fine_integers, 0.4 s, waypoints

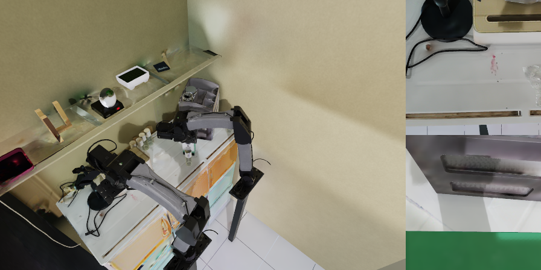R 332 -142 142, 36 -56 -74, -84 -55 1, 62. L 276 262 253, 46 -2 -89, -2 -100 2, 92. Camera -212 374 946, 45 -52 -73, -76 -65 0
33159,-14220,14235,23309,-12515,8853,6200,27612,26228,25268,30317,-245,7417,9197

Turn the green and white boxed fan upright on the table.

33239,-14016,14234,23419,-12556,8683,8814,27602,26221,25272,30315,-254,7415,9200
